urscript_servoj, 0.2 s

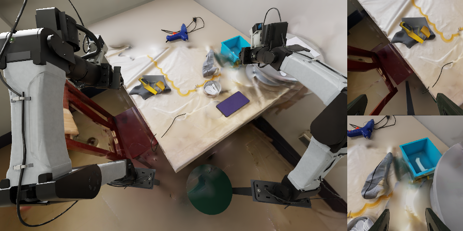R joints 15 118 102 -23 4 2, 565 -172 192, 77 13 -62, 18 -98 1, 52. L joints 13 77 99 -85 6 11, 272 355 307, 47 1 -88, 2 -100 0, 92. Camera -25 83 675, 45 9 -89, 10 -99 -5
servoj([0.2613, 2.0529, 1.7793, -0.4058, 0.0676, 0.0377]) # right
rq_move(112) # right
servoj([0.2282, 1.3443, 1.7274, -1.4799, 0.1002, 0.1835]) # left
rq_move(0) # left

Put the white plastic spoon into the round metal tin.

servoj([0.0979, 1.8912, 1.6382, -0.4484, 0.0266, 0.0121]) # right
rq_move(110) # right
